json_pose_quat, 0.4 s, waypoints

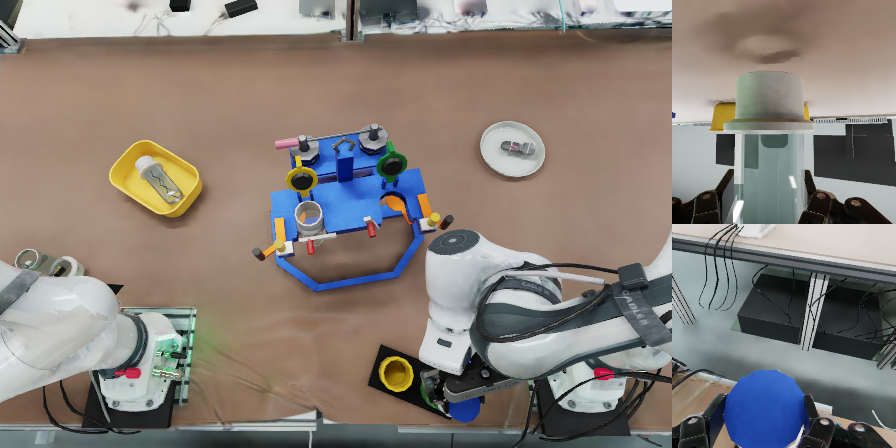R -110 -184 202, -69 -17 -70, -25 97 1, 62. L 183 744 107, 85 -48 -21, 49 87 1, 53. Camera -14 30 934, 33 2 -94, 0 -100 -2
{"right": {"position": [-0.110, -0.184, 0.202], "rotation": [0.382, 0.115, -0.916, 0.045], "gripper": 0.062}, "left": {"position": [0.183, 0.744, 0.107], "rotation": [0.608, 0.201, 0.751, -0.158], "gripper": 0.053}}

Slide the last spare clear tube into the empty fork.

{"right": {"position": [-0.109, -0.183, 0.201], "rotation": [0.380, 0.115, -0.917, 0.046], "gripper": 0.023}, "left": {"position": [0.182, 0.735, 0.128], "rotation": [0.607, 0.205, 0.750, -0.165], "gripper": 0.013}}
